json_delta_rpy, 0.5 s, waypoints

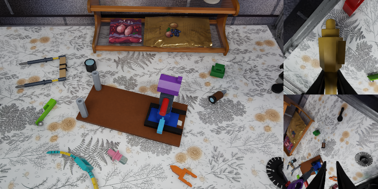R 280 -324 204, 47 -4 -88, -68 -65 -33, 25. L 233 441 63, 15 19 -97, 75 -66 -2, 26. Camera -30 4 590, 59 -2 -81, -2 -100 1

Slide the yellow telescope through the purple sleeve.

{"right": {"position": {"x": -0.1, "y": 0.0, "z": -0.1}, "rotation": {"roll": 0.0, "pitch": 0.1, "yaw": 0.0}, "grip": 0.26}, "left": {"position": {"x": 47.1, "y": -158.3, "z": 47.7}, "rotation": {"roll": -22.2, "pitch": -6.9, "yaw": -3.3}, "grip": 0.00}}
